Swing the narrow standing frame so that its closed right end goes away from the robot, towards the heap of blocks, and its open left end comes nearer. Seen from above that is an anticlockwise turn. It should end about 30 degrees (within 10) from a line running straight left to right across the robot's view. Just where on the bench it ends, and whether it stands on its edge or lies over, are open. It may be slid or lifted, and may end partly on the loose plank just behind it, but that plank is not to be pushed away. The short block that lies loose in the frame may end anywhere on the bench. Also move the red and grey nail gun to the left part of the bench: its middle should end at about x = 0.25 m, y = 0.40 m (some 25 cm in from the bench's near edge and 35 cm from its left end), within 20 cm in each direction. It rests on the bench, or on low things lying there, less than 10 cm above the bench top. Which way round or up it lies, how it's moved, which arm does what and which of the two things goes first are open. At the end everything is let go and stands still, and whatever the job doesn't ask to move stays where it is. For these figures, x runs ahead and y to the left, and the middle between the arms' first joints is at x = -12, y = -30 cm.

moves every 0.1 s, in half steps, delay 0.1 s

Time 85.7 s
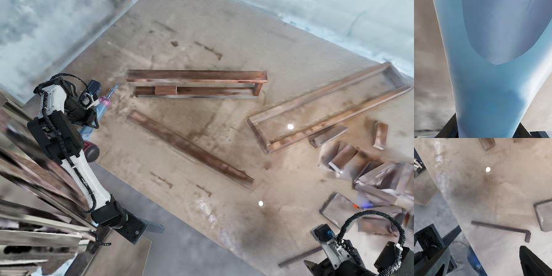C566 R577673240478592533587502550078 L377729363516598490596483479044

L499506522514496504490
L499510522513496502490
L500516521513496499490
L501518522513496499490
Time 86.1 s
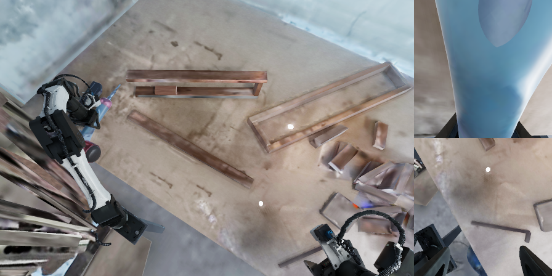C566 R577673240478592533587502550078 L377730363514599490597485480044

L502522524513496499490
L504522523512496497490
L503520521514496496490
L503518521513496495490
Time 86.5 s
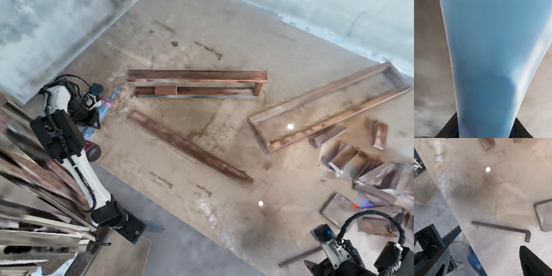C566 R577673240478592533587502550078 L377731364512599490597486480044

L504516519513498495490
L504516519511498496490
L504516519511498496490
L504516519513498495490
L501516518511498496490
L501516518511498496490
L501516518510498497490
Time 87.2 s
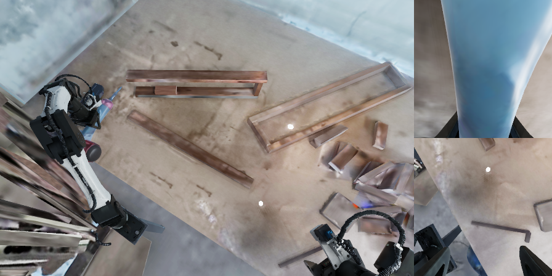C566 R577673240478592533587502550078 L377731364512599491597486480044

L501516518510498497490
L501514518509498495490
L501514518509498495490
L502514515507498496490
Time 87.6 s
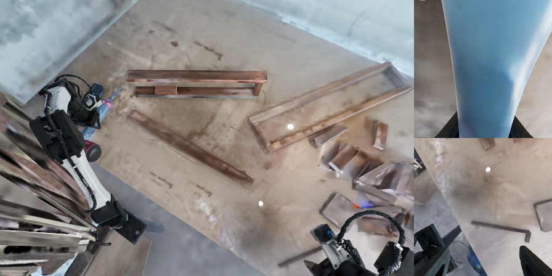C566 R577673240478592533587502550078 L377731364512599492597486480044

L504514514507498496490
L504514514505498497490
L503514512
L503514512
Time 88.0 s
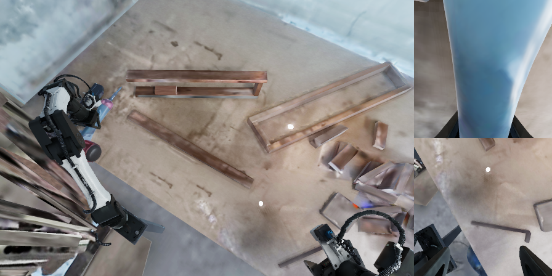C566 R577673240478592533587502550078 L377731364513599493597486480044

L503512512
L503512512
L503512512
L503512512
L503512512
L502512511
L502512511
L503512512
L503512512
L501506506502498499537
L501500502500500500537
L499500498498500501532
L497500467482504506500
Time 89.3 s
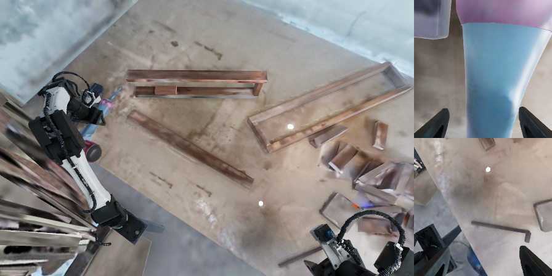C566 R577673240478592533587502550078 L378731371516599505597485481079

L493478453476506507500
L493456448475508508500
L492420447474508511500
L494394441471508510500
